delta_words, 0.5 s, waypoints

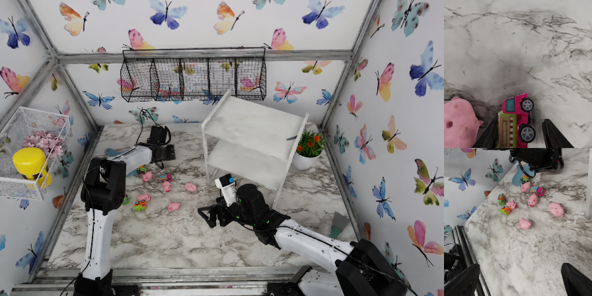R -39 739 360, -79 45 41, 60 49 63, 88. L -252 876 684, 5 81 59, 99 -12 8, 46. Camera 893, 0 77 63, 100 0 0

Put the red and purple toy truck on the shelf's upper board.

L left 6 away 3 tipaway 1 ccw 1 close 1
